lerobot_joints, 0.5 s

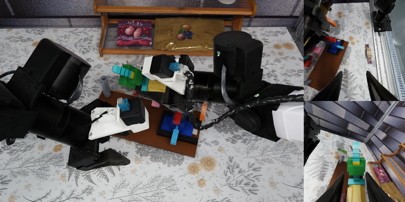R joints 34 83 46 19 -34 -38, 300 6 208, 35 90 -27, 87 -21 44, 49. L joints -42 69 56 -45 27 39, 169 50 176, 5 -65 -75, -100 -3 -4, 57. Camera -30 4 590, 59 -2 -81, -2 -100 1
{"right_j1.pos": 33.8, "right_j2.pos": 82.7, "right_j3.pos": 45.6, "right_j4.pos": 18.7, "right_j5.pos": -34.0, "right_j6.pos": -37.9, "right_grip.pos": 52, "left_j1.pos": -41.9, "left_j2.pos": 68.7, "left_j3.pos": 56.0, "left_j4.pos": -45.2, "left_j5.pos": 27.4, "left_j6.pos": 38.7, "left_grip.pos": 60}

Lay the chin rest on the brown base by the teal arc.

{"right_j1.pos": 32.8, "right_j2.pos": 79.5, "right_j3.pos": 46.7, "right_j4.pos": 14.8, "right_j5.pos": -35.2, "right_j6.pos": -38.5, "right_grip.pos": 52, "left_j1.pos": -59.1, "left_j2.pos": 80.3, "left_j3.pos": 62.9, "left_j4.pos": -49.9, "left_j5.pos": 13.0, "left_j6.pos": 22.6, "left_grip.pos": 60}
